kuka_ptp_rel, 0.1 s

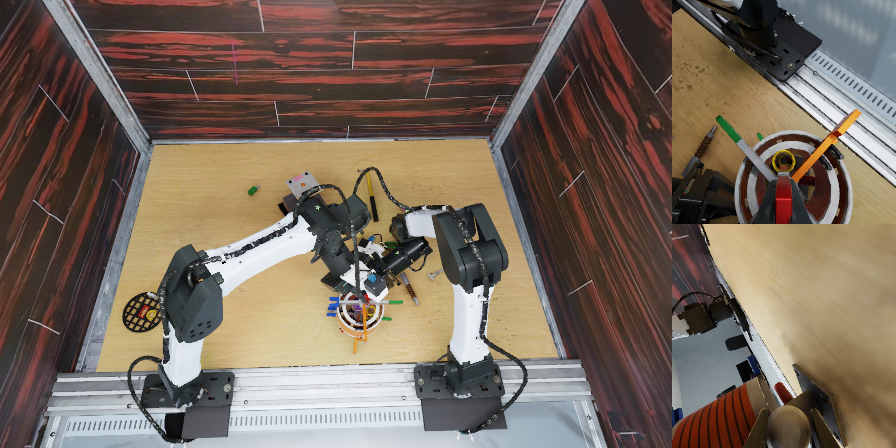R joints 15 121 65 -64 -61 -17, 218 -96 45, -46 78 -43, -5 -50 -87, 26. L joints -53 114 99 -67 44 81, 152 -89 169, -49 -50 -72, -68 73 -4, 8. Camera -108 -8 936, 50 -3 -86, -3 -100 1

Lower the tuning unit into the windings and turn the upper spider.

R: GRIP(0.0)
L: PTP_REL {A1 -0.01, A2 -0.29, A3 -0.44, A4 0.49, A5 -0.02, A6 -0.67}
L: GRIP(0.0)
